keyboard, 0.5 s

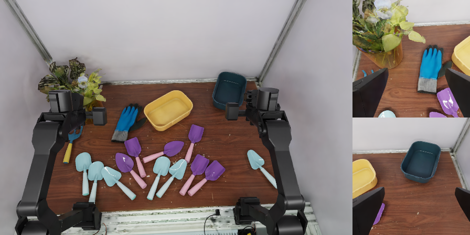R 274 662 473, -2 62 79, 100 1 1, 86. L -332 664 445, -1 67 74, 100 2 -1, 68. Camera 967, 1 84 53, 100 -1 0

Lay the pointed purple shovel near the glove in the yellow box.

L> d121 f29 s39 k19 e36 j11 x24
